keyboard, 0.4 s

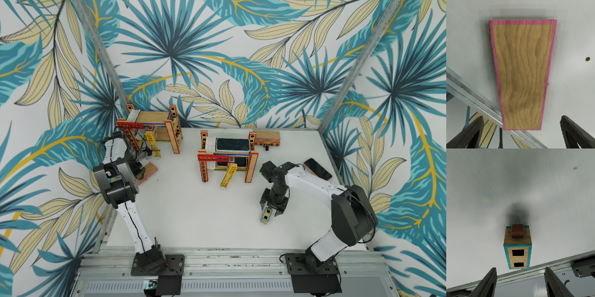R 217 825 311, -11 96 -24, 87 -3 -48, 53. L -427 840 507, -1 100 0, 77 1 -64, 85. Camera 896, 1 78 62, 100 -2 0

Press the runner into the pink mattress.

R> a8 f23 w3 i2 j2 L> a3 f16 w6 i2
